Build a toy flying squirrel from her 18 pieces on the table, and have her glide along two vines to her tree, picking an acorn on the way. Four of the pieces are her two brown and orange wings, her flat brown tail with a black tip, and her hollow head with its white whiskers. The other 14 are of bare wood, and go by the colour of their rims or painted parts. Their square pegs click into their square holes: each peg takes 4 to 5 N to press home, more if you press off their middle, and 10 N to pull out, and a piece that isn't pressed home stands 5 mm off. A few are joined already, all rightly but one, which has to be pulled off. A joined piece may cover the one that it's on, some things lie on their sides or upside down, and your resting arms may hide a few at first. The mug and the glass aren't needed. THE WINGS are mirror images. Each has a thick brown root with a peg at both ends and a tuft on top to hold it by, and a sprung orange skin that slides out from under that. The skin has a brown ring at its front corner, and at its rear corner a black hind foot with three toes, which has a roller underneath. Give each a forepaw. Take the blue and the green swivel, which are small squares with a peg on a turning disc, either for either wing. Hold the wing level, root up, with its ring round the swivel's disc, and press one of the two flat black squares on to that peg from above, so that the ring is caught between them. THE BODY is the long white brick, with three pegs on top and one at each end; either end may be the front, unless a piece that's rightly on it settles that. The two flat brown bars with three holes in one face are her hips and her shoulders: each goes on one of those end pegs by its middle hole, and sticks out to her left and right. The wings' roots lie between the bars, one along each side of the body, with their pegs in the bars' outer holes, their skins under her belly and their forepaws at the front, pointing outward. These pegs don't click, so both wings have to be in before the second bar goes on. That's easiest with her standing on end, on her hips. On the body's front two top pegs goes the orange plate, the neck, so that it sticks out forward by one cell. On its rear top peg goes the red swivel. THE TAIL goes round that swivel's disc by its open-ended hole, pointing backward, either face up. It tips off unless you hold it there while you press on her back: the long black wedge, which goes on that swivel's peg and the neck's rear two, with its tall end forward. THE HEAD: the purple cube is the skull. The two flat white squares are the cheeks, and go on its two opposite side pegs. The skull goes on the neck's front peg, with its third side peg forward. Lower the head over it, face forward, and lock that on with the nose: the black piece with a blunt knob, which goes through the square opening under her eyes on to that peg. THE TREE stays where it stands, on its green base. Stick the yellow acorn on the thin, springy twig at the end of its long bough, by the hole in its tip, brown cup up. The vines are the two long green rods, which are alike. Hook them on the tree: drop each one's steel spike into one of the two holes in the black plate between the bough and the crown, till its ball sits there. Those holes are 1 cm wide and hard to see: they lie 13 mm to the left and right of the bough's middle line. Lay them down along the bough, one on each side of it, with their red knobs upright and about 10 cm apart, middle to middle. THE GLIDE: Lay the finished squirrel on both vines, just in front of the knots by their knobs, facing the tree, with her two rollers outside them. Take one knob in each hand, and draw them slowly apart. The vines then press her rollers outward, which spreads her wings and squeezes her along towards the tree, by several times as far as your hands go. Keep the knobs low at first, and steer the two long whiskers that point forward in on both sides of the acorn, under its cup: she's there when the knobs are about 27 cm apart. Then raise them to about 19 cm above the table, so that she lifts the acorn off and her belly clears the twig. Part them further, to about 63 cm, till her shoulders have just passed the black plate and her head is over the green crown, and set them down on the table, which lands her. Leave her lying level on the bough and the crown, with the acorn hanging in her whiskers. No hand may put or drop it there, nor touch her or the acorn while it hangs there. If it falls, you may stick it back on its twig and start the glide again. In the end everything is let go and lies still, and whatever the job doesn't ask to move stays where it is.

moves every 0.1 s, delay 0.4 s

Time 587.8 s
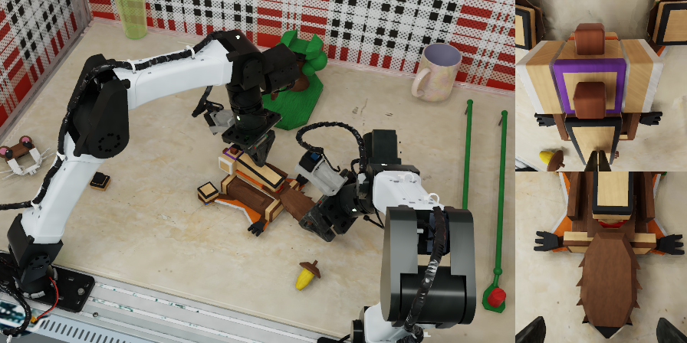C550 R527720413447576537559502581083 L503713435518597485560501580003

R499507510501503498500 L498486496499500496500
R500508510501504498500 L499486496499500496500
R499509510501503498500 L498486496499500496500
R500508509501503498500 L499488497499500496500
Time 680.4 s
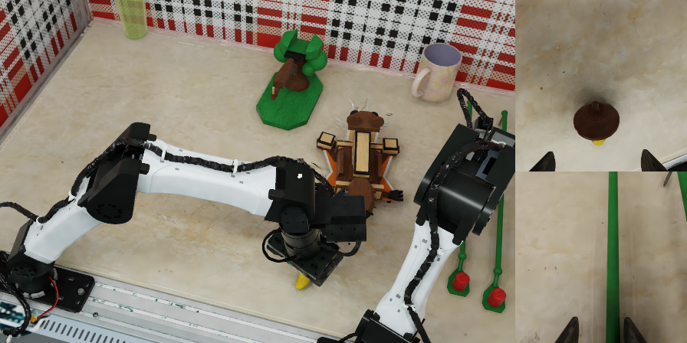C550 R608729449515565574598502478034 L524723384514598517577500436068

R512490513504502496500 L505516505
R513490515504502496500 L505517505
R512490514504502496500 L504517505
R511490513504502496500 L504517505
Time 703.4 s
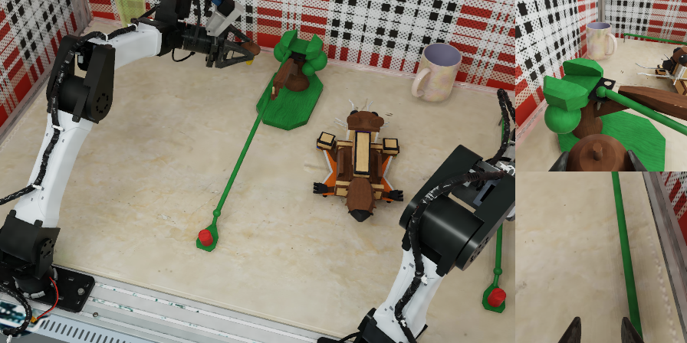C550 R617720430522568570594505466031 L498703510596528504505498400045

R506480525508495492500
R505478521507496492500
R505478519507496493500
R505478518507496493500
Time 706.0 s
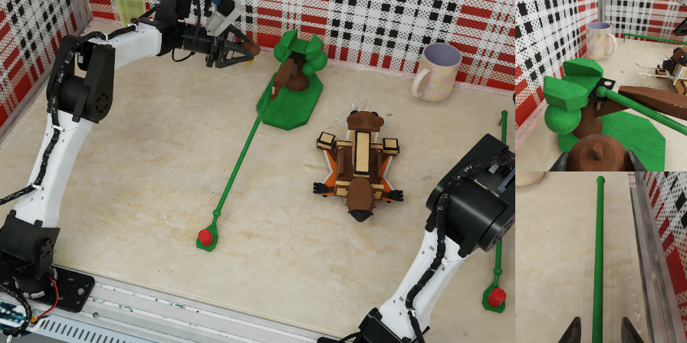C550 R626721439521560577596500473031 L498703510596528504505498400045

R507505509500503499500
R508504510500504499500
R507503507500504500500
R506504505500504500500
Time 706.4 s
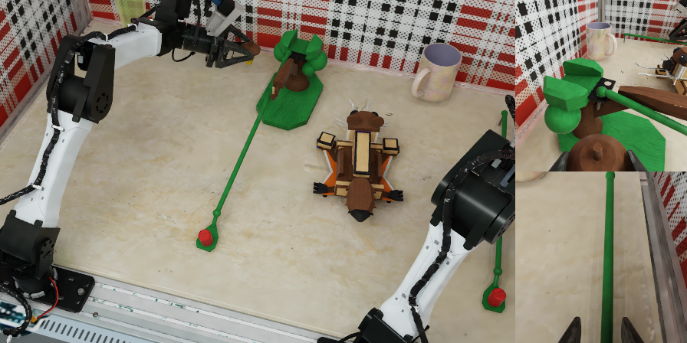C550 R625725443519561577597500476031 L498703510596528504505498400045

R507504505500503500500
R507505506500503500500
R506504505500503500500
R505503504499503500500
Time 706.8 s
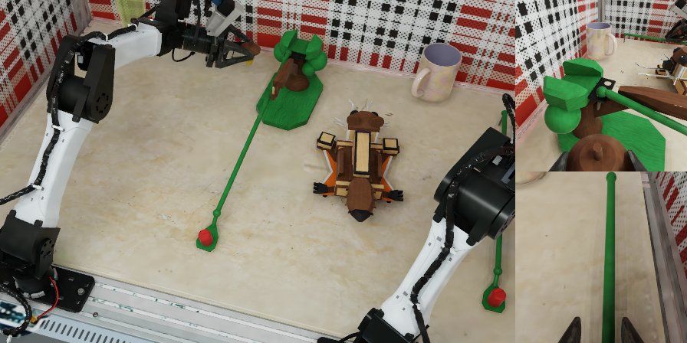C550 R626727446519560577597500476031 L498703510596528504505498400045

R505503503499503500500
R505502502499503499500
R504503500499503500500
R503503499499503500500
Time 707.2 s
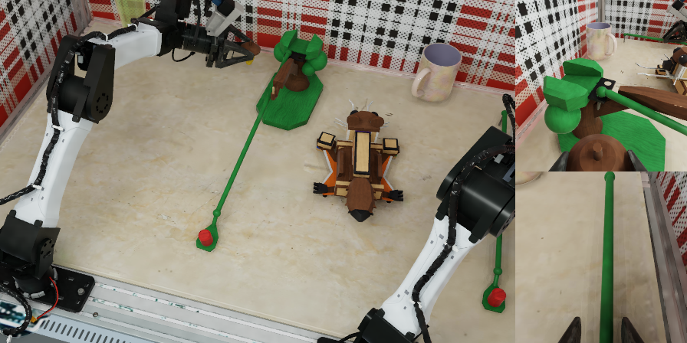C550 R627728447519560578597500476031 L498703510596528504505498400045

R503502499499503500500
R503502499499503500500
R503503499499503500500
R503502499499503500500
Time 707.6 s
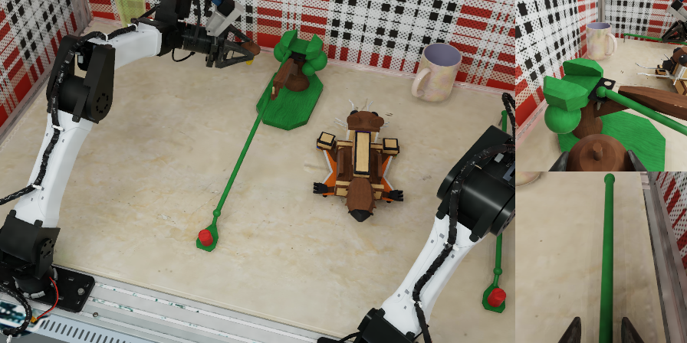C550 R627728448520560578597500476031 L498703510596528504505498400045

R503503499499503500500
R503503499499503500500
R503503499499503500500
R503503498499503500500
R503503498499503500500
R502503498
R502502498
R502503498
R501503498
R501503498
R501503498
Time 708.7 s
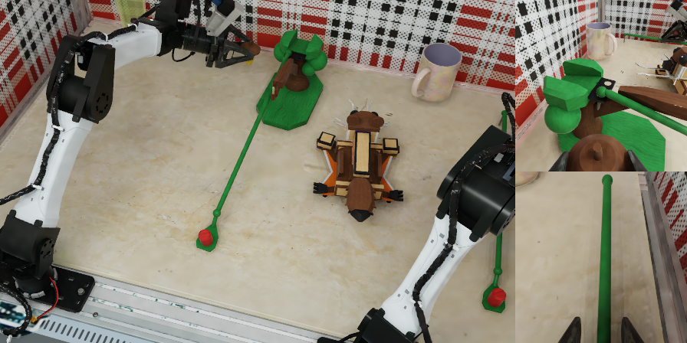C550 R628728448521560578597499475031 L498703510596528504505498400045

R501503498
R501503498
R501503499
R500503499
R500502499
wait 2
R500501499500500501469
R500501499500500501469
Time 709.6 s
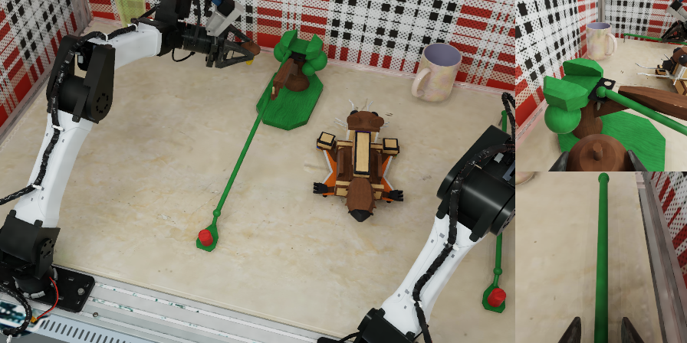C550 R628728448522560577596499474031 L498703510596528504505498400045

R499501499500500501487
R500501499500500501491
R499501499500500500491
R500501499500500500492
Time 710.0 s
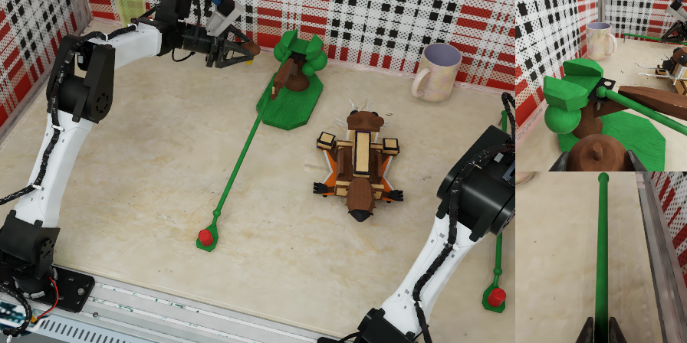C550 R628728448522560577596499473011 L498703510596528504505498400045

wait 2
R500494499
R499486499
R489472501
R479459502
R460447505502500500491
R446440507504500499491
R438444506504501499491
R438450504502503500491
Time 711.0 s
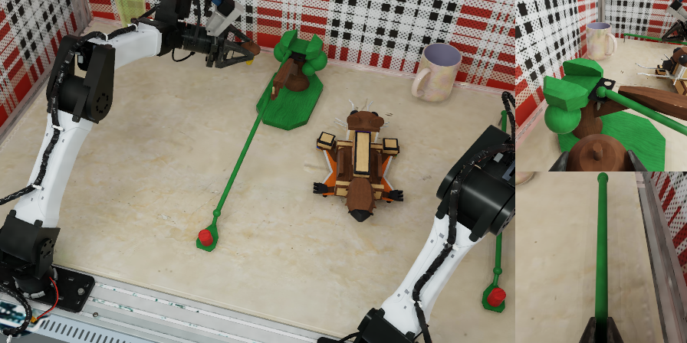C550 R627727448521561576596500473009 L498703510596528504505498400045

R441455502502504501491
R444457500501506501491
R445458498501506501491
R445457498501506500491
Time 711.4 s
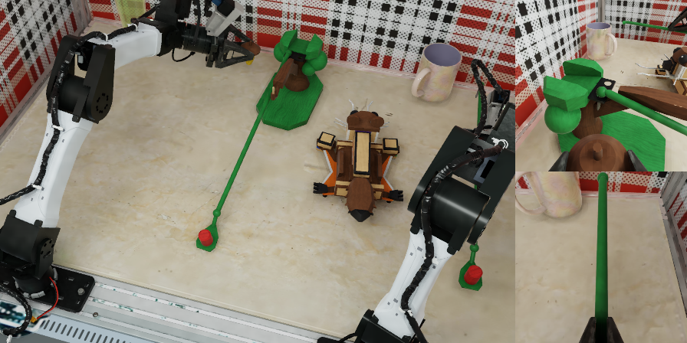C550 R609711453520557580597499477009 L498703510596528504505498400045

R445461499502506500491
R447461501503507500491
R447465503504507499491
R447467504505508499491
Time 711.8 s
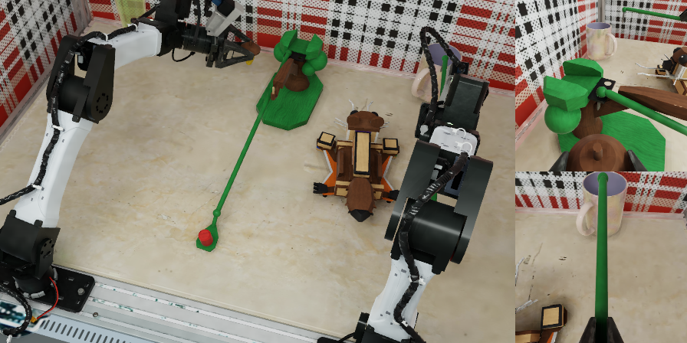C550 R588698457519555581598499478009 L498703510596528504505498400045

R445475505506508499491
R445481505507509499491
R445487507507509498491
R446493510507509498491
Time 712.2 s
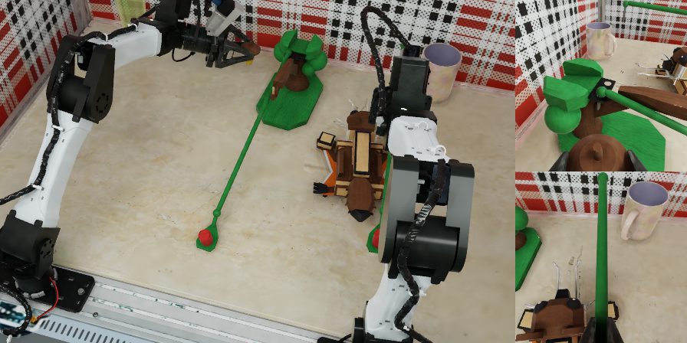C550 R565692459518555581598500479009 L498703510596528504505498400045

R445496513507509499491
R445494514508509499491
R449492515509509500491
R453492514510509500491
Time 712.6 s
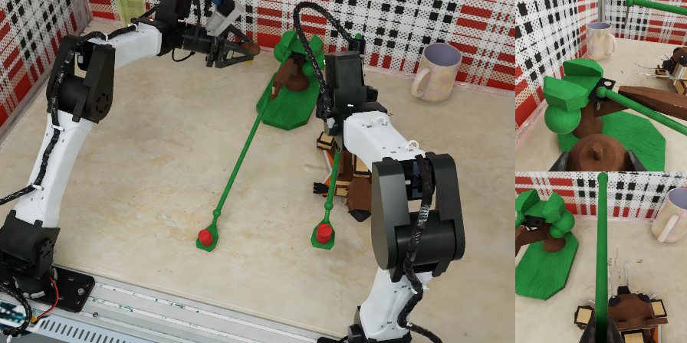C550 R542690461518553583598499479009 L498703510596528504505498400045

R473499512509509500491
R489506511507509500491
R503504508506508500491
R508500508506507500491
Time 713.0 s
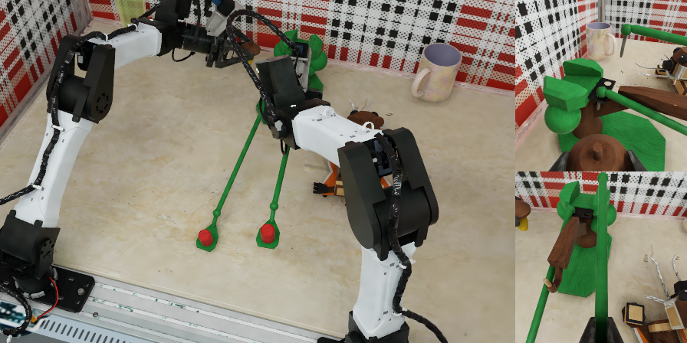C550 R519695464520551584598498479009 L498703510596528504505498400045

R509493506506505501491
R509491504505505501491
R508493502504504500491
R508495501503504499491
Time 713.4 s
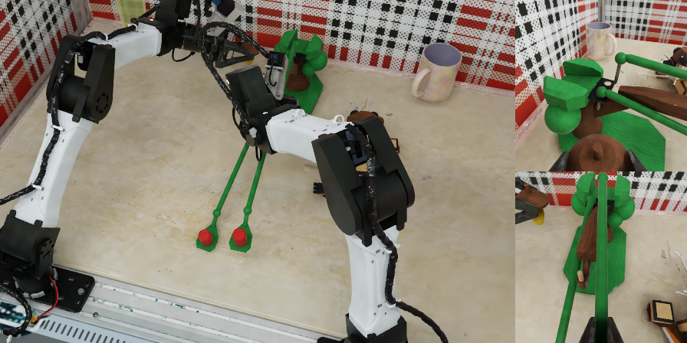C550 R511700466523549584597497476009 L498703510596528504505498400045

R509495500502504499491
R509496500502504499491
R509497500502503499491
R509497500502503499491
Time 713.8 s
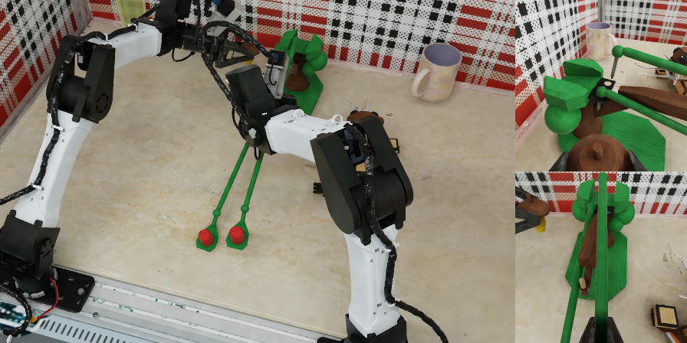C550 R511699468523547585597500474009 L498703510596528504505498400045

R509497500501503498491
R508497499501503498491
R508497499501503498491
R509497499501503498491
R509497500501503498491
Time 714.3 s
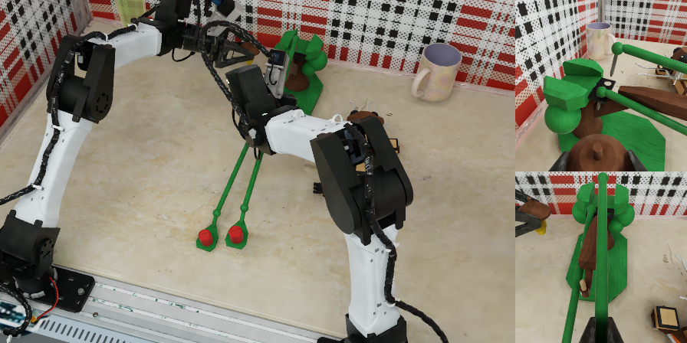C550 R511699468523546586597500474009 L498703510596528504505498400045

R509497500501503498491
R508497499501503498491
R509497499501503498491
R509497499501503498491
R509497500501503498491
R508497499501503498491
R509497499501503498491
R509497499501503498491
R509497500501503498491
R509497499501503498491
R509497499501503498491
R508497499501503498491
R508497500501503498491
R508497500501503498491
R508499501501503498491
R507500502501503498491
R507503502501503498491
R507505503502503499491
R508503502502503499491
R508504502502503499491
R508505501501503498491
R508505501501503498491
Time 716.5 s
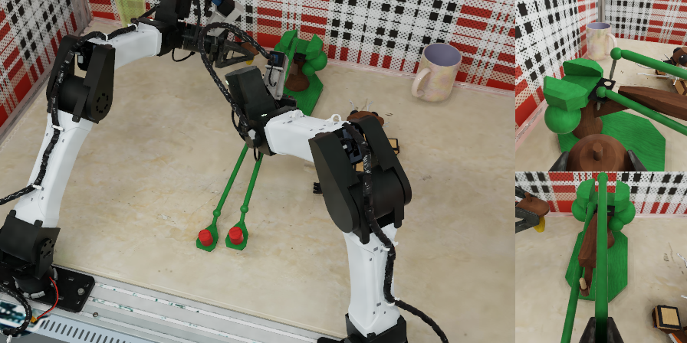C550 R511701468523547585597500474009 L498703510596528504505498400045

R509504501501503498491
R509503501501503498491
R509501500502503499491
R509500500501503498491
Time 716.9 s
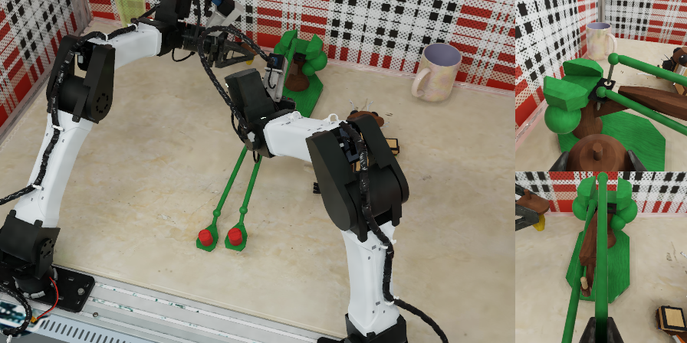C550 R511702469523546586597500474009 L498703510596528504505498400045

R510499500501503498491
R509498500501503498491
R509498500501503498491
R509498500501503498491
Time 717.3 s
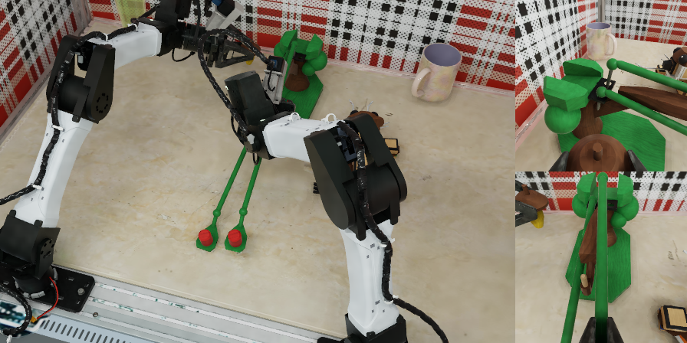C550 R510704469523546586597500474009 L498703510596528504505498400045

R509498500501503498491
R509498500501503498491
R509498500501503499491
R508498500
R505498500
R503498500
R502498500
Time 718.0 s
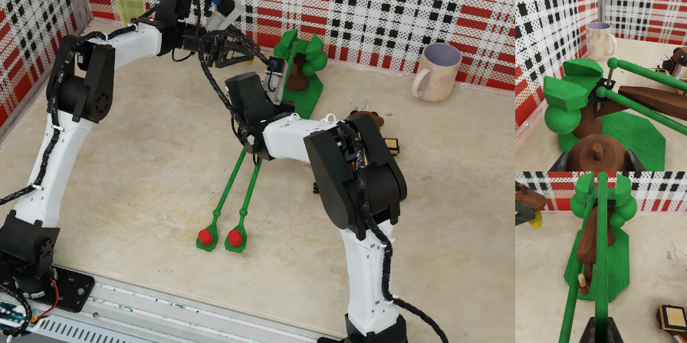C550 R511704469524546586596500473009 L498703510596528504505498400045

R502498500
R502498500
R502498500
R502498500
R502498500
R502498500
R501498500
R500498500
R500498500
R499498500
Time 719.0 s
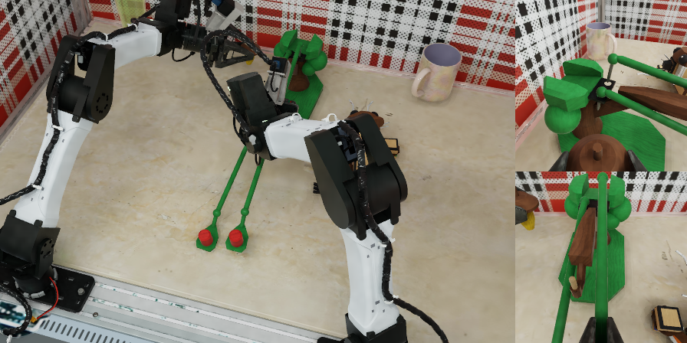C550 R513704469525545585596500472009 L498703510596528504505498400045

R499498500
R499498500
hold
R499499500
R499502500
R499504501
R500507501
R499509501
R500511502
R499511502
R500511502
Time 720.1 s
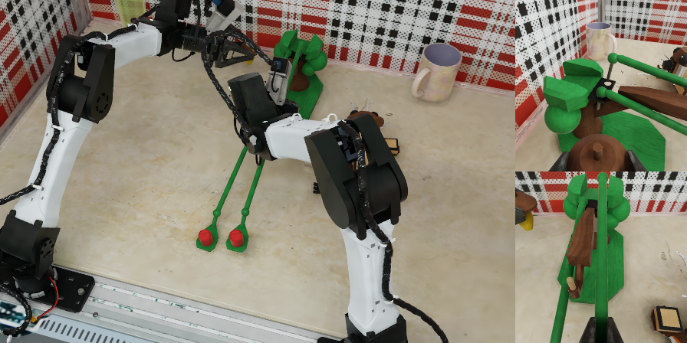C550 R513704469526545586596500471009 L498703510596528504505498400045

R500510501
R500508501
R500507501
R499507501
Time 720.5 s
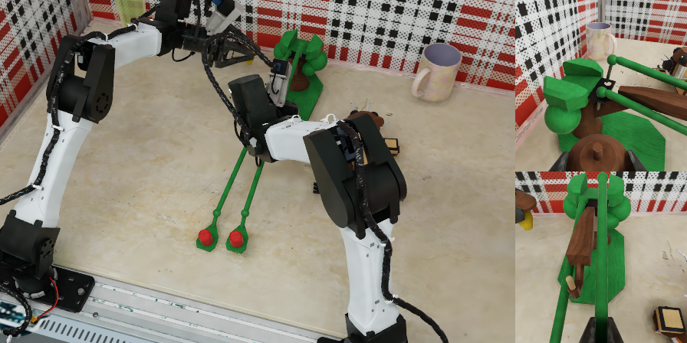C550 R513705469525544586596501471009 L498703510596528504505498400045

R499507501
R499507501
R499507500
R499507501
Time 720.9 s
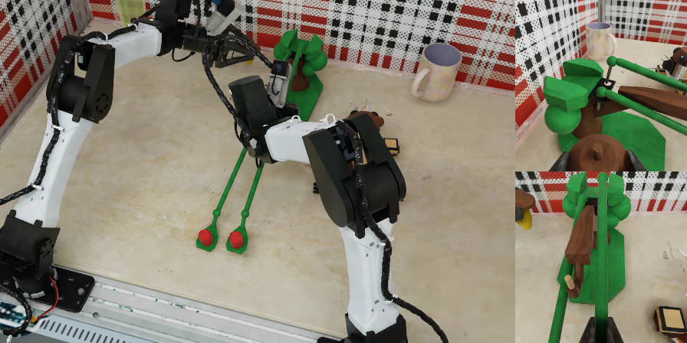C550 R513706469526544586596501471009 L498703510596528504505498400045

R499506500
R499504500
R499504500
R499504500
R499504500
R499504500
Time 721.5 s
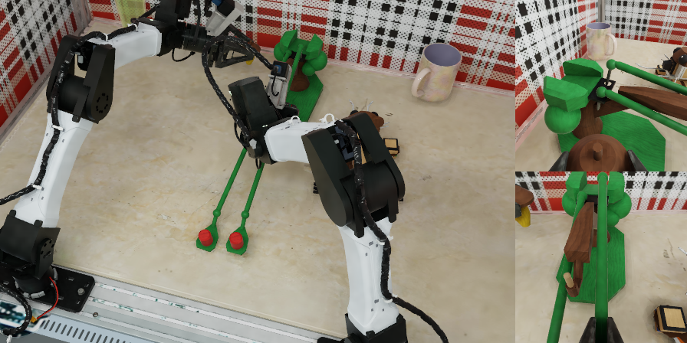C550 R513707469526544586596500471009 L498703510596528504505498400045

R499504500
R500504500
R500503500
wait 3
R500502500
R500504501
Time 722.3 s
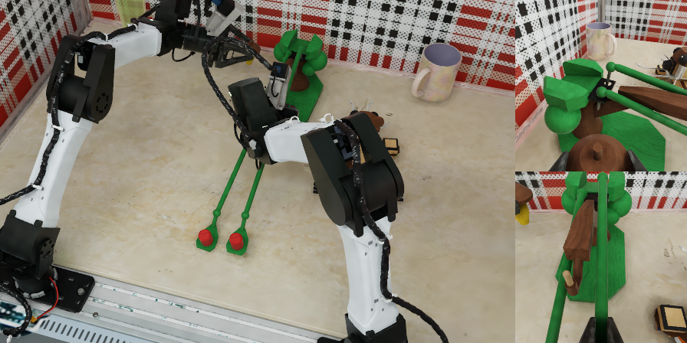C550 R513707469526545586596500471009 L498703510596528504505498400045

R500507501
R500510502
R500510501
R500509502
R500507502
R499505503
R499505502
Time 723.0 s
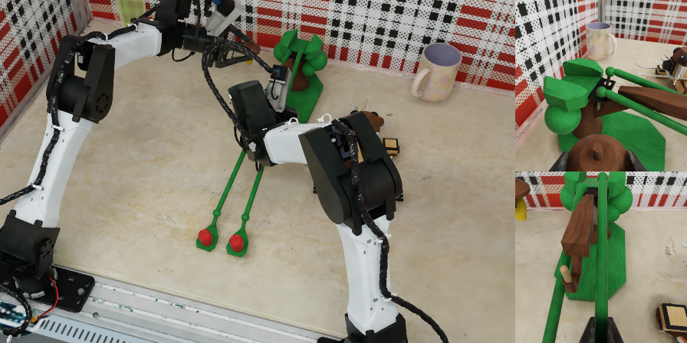C550 R513710470526545585596500471009 L498703510596528504505498400045

R499504502
R500502501
hold
hold
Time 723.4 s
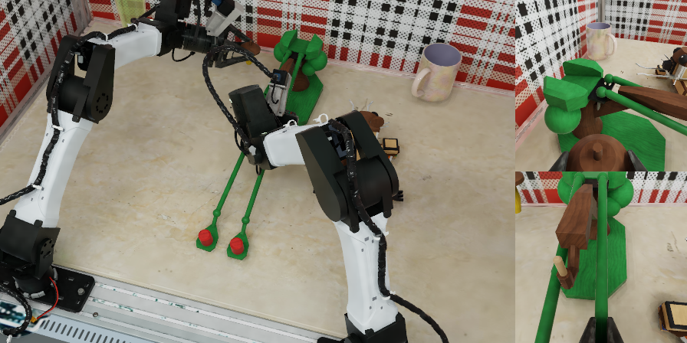C550 R513712470526545585596500471009 L498703510596528504505498400045

hold
hold
hold
hold
